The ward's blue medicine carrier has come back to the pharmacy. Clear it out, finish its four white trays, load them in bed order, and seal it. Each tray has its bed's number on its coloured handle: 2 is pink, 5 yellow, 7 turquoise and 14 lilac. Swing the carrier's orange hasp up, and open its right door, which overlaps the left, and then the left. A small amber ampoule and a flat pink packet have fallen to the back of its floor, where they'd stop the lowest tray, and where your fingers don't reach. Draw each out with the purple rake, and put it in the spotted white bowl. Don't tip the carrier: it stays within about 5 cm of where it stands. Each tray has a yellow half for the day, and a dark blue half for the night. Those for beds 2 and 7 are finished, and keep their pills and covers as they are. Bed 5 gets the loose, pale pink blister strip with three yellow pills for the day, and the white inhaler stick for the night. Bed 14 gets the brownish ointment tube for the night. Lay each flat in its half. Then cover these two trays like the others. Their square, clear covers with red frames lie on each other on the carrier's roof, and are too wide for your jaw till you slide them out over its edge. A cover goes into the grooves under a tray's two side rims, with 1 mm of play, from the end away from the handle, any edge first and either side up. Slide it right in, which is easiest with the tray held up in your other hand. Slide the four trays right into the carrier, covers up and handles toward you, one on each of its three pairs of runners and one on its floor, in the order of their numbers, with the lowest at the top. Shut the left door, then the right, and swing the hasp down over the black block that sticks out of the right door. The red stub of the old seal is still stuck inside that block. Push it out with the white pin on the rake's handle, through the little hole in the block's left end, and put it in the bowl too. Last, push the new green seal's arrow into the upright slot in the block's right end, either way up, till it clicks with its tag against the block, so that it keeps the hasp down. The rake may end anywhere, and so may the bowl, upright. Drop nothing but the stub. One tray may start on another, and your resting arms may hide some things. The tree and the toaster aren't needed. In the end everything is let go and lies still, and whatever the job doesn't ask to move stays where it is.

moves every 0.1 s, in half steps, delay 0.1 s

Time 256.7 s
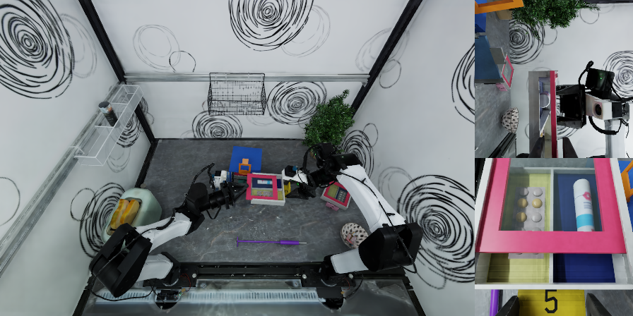C550 R549669344432573506510500600056 L510664347593502537503400499013

L502500500500500500486
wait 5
L510500497500502502497
L517500494498504502497
L522500495498506502497
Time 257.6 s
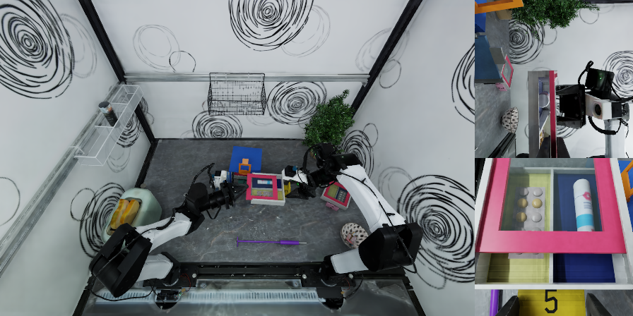C550 R549669344432573506510500600056 L510664347593502537503400499004

L528498497498508502497
L530498498498508502497
L534498498498510502497
L534498496500510502497
